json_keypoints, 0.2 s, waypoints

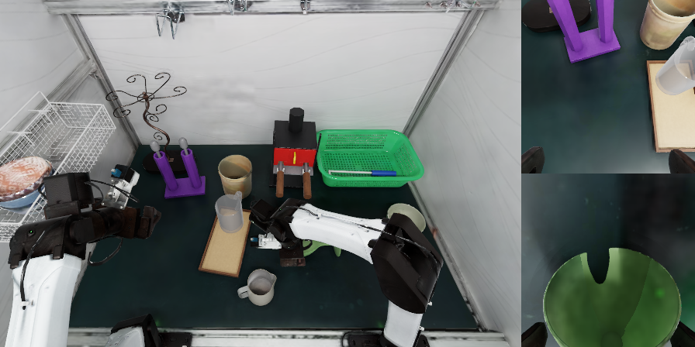R 261 -79 61, 26 -23 -94, 97 1 26, 93. L 250 320 260, 66 -14 -74, -20 -98 0, 94. Camera -78 14 792, 65 1 -76, 1 -100 -1
{"right": {"points": [230.3, -50.9, 173.6, 206.6, -79.4, 46.4, 315.3, -78.6, 75.8]}, "left": {"points": [170.7, 336.8, 348.5, 237.9, 264.5, 259.7, 261.2, 375.7, 259.5]}}

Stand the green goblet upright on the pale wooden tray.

{"right": {"points": [239.2, -53.7, 155.6, 216.1, -81.5, 27.8, 325.7, -79.9, 58.3]}, "left": {"points": [170.5, 336.8, 348.6, 237.7, 264.5, 259.8, 261.0, 375.9, 259.6]}}
